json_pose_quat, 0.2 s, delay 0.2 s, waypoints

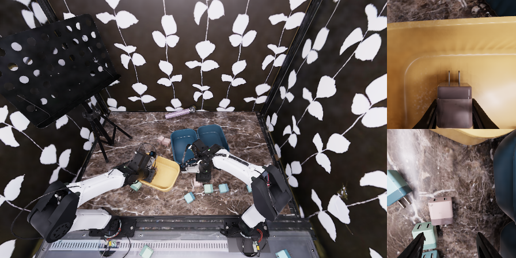R 223 -98 82, 5 19 -98, 100 -2 5, 64. L 259 168 35, 45 -18 -87, -40 -92 -2, 41. Camera -125 -61 875, 64 0 -77, 0 -100 0
{"right": {"position": [0.223, -0.098, 0.082], "rotation": [0.048, -0.711, -0.697, -0.085], "gripper": 0.064}, "left": {"position": [0.259, 0.168, 0.035], "rotation": [0.041, 0.947, -0.200, 0.249], "gripper": 0.041}}

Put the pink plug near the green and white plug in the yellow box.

{"right": {"position": [0.210, -0.095, 0.081], "rotation": [0.064, -0.701, -0.707, -0.061]}, "left": {"position": [0.260, 0.163, 0.026], "rotation": [0.053, 0.945, -0.207, 0.247], "gripper": 0.028}}
